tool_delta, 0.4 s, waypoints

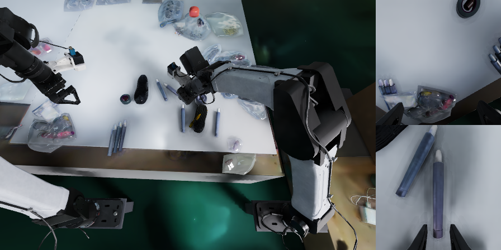R -25 528 384, -40 85 34, 66 2 75, 31. L -404 416 313, 2 100 9, 74 4 -67, 94. Camera 554, -1 91 42, 100 1 0

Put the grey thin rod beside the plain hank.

R506502513499503499500 L500500500500500500501
